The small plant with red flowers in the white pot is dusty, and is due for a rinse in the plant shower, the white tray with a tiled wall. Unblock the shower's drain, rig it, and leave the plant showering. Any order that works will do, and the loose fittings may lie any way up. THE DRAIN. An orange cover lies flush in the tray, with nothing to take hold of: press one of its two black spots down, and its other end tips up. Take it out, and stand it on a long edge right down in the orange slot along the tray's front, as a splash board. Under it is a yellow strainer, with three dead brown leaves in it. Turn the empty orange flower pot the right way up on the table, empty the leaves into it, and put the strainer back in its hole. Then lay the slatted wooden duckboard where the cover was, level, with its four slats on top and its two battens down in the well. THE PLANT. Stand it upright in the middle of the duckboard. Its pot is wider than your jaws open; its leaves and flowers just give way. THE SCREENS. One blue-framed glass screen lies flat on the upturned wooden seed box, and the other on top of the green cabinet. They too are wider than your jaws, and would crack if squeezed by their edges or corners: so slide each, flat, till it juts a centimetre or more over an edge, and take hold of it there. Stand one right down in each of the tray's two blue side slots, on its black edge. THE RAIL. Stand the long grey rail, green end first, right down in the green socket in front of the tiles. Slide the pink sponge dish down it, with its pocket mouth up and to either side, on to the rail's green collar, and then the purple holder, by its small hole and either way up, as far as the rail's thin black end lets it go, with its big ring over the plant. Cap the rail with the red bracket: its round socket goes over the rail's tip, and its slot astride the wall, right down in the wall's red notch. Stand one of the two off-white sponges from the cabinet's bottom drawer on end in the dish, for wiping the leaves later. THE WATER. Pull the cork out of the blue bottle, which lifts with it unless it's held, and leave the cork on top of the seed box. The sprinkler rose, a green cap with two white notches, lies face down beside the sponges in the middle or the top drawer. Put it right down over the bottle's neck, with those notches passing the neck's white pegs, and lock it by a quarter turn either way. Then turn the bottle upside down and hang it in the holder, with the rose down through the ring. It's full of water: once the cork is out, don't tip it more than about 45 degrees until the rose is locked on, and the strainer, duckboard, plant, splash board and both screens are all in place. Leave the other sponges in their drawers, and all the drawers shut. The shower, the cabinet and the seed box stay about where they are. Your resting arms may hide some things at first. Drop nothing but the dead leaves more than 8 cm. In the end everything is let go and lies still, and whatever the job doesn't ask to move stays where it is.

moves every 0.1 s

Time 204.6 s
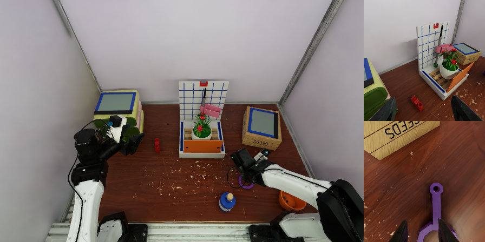C551 R585707342537576553571513431037 L458640361558522578580502440072

R512503487495502490500
R512502488496502490500
R512502488495501490500
R511501490496502492500
R510498492498502493500
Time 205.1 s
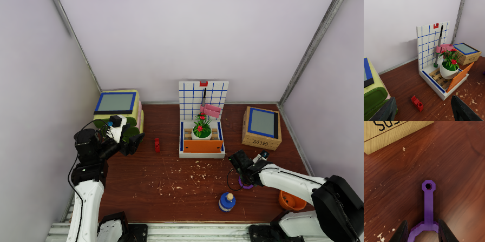C551 R587709340542577549572504431037 L458640361558522578580502440072

R509497494499502494500
R508496495499502495500
R508496495499502495500
R508497495499502495500
R506497496500501496500
